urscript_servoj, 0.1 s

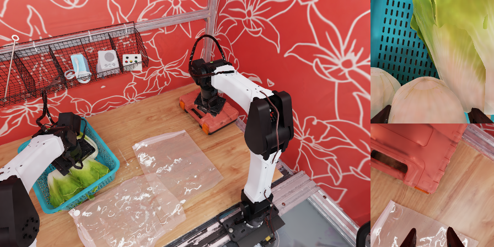R joints -2 104 95 -73 15 56, 365 -359 171, 15 -26 -95, -86 -52 0, 35. L joints -21 123 99 -50 -16 -44, 460 174 76, 36 15 -92, 43 -90 2, 84. Camera -88 2 742, 59 -32 -75, -47 -88 1
servoj([-0.0310, 1.8104, 1.6668, -1.2736, 0.2647, 0.9690]) # right
rq_move(160) # right
servoj([-0.3734, 2.1461, 1.7311, -0.8668, -0.2785, -0.7611]) # left
rq_move(27) # left

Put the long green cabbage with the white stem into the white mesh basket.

rq_move(158) # right
servoj([-0.3729, 2.1909, 1.7097, -0.8416, -0.2750, -0.7587]) # left
rq_move(25) # left
